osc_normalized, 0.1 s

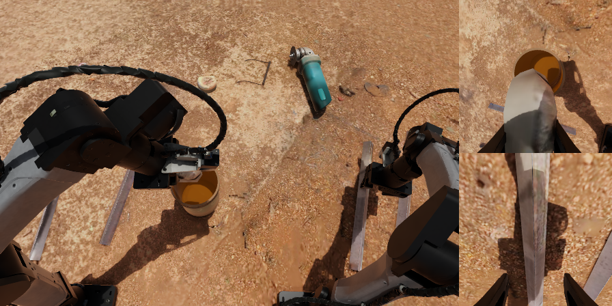R 304 -492 64, -1 0 -100, -30 -95 0, 58. L 258 35 287, 20 -21 -96, -98 -2 -20, 41. Camera 66 -82 759, 44 1 -90, 3 -100 0

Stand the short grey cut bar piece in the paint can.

[0.017, -0.001, -0.001, -0.003, -0.021, 0.001, -0.24, 0.002, -0.003, -0.009, 0.004, 0.004, -0.003, 0.57]
